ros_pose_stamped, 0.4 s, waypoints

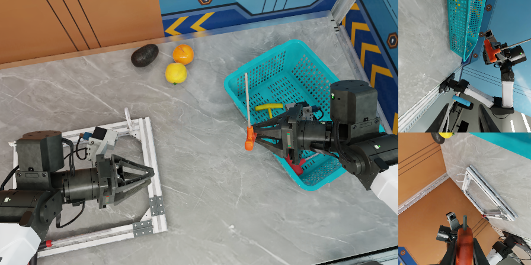R 342 -152 207, 39 81 -44, -65 -10 -76, 19. L 296 81 211, 1 -95 -33, 19 -32 93, 35. Camera 160 7 774, 34 -8 -94, -20 -98 1
right_pose: {position: {x: 0.3416, y: -0.1521, z: 0.2069}, orientation: {x: -0.739, y: 0.415, z: 0.031, w: 0.529}}
right_gripper: {position: 0.0192}
left_pose: {position: {x: 0.2964, y: 0.0807, z: 0.2112}, orientation: {x: 0.810, y: 0.080, z: -0.050, w: 0.579}}
left_gripper: {position: 0.0354}

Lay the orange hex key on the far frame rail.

right_pose: {position: {x: 0.3458, y: -0.0873, z: 0.2491}, orientation: {x: -0.696, y: 0.263, z: -0.006, w: 0.668}}
right_gripper: {position: 0.0000}
left_pose: {position: {x: 0.2990, y: 0.0494, z: 0.2111}, orientation: {x: 0.752, y: 0.101, z: -0.126, w: 0.639}}
left_gripper: {position: 0.0365}
